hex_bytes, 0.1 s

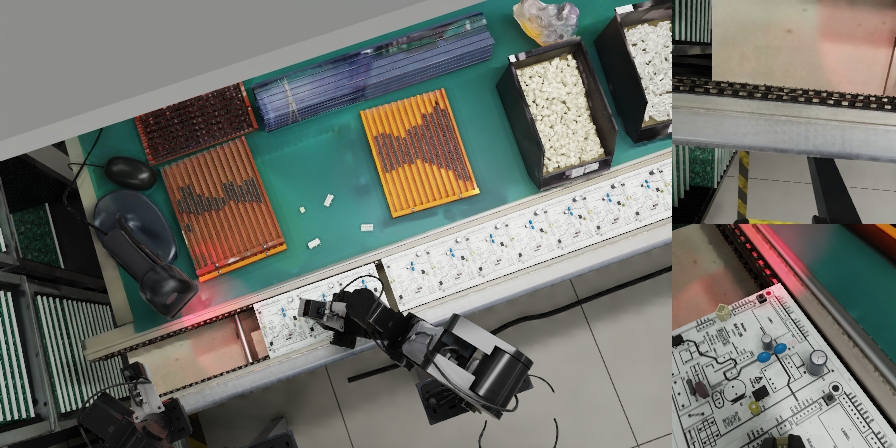R -46 1322 70, -79 59 15, 20 2 98, 7. L -304 1233 -114, -7 99 15, 91 0 42, 30. Camera 1337, 0 98 19, 100 0 0

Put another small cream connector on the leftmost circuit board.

7F07F780A806805809F9D800800800800800800AC4
